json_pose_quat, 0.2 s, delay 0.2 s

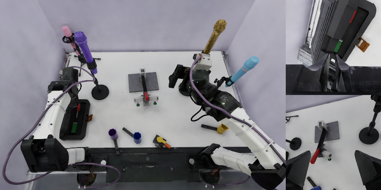R 289 -149 335, 91 16 -37, 4 -95 -31, 92. L 242 382 185, 29 45 -84, 38 -86 -33, 14. Camera -157 12 948, 51 1 -86, -1 -100 -1
{"right": {"position": [0.289, -0.149, 0.335], "rotation": [0.144, -0.825, 0.068, -0.543], "gripper": 0.092}, "left": {"position": [0.242, 0.382, 0.185], "rotation": [0.208, -0.947, -0.157, -0.188], "gripper": 0.014}}

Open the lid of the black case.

{"left": {"position": [0.261, 0.390, 0.181], "rotation": [0.274, -0.924, 0.018, -0.265]}}
